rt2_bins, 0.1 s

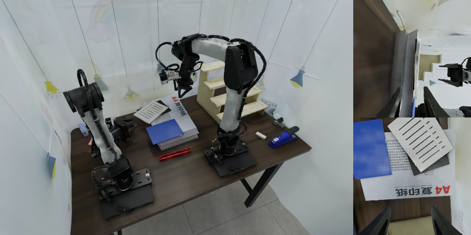R 286 -98 187, 4 29 -95, 100 -4 3, 60. L 269 141 73, 54 -83 -12, 8 -9 99, 33. Camera -376 142 678, 69 -24 -68, -34 -94 -1

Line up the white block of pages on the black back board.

0 120 126 133 135 128 121 92 128 128 128 128 128 128 167
